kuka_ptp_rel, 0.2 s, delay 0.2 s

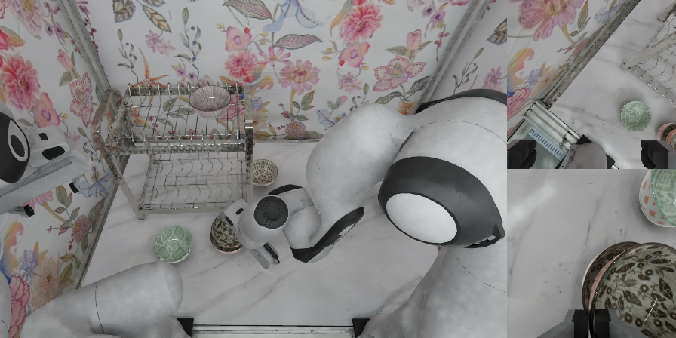R joints 59 14 -11 -148 -69 182 27, 245 84 101, 23 24 -94, 67 66 33, 4. L joints 25 -58 11 -157 9 99 34, 201 470 386, 0 0 -100, 64 -77 0, 78. Camera -129 54 880, 64 0 -77, 0 -100 0

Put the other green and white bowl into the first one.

R: PTP_REL {A1 1.39, A2 0.49, A3 -1.42, A4 0.40, A5 -0.76, A6 0.56, A7 1.06}
R: GRIP(0.0)
